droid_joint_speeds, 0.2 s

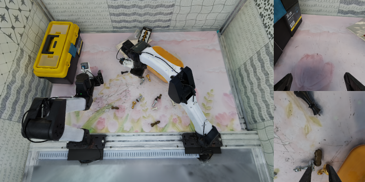R joints 41 144 135 -77 5 -24, 383 15 57, 8 -3 -100, 90 -42 9, 26. L joints -6 89 21 43 -11 -3, 378 293 76, 89 7 -44, 8 -100 0, 84. Camera -36 24 838, 36 1 -93, -1 -100 -2

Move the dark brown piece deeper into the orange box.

[-0.01, 0.07, 0.02, 0.02, -0.01, 0.10, 0.70, 0.00, 0.00, 0.00, 0.00, 0.00, 0.00, 0.00]
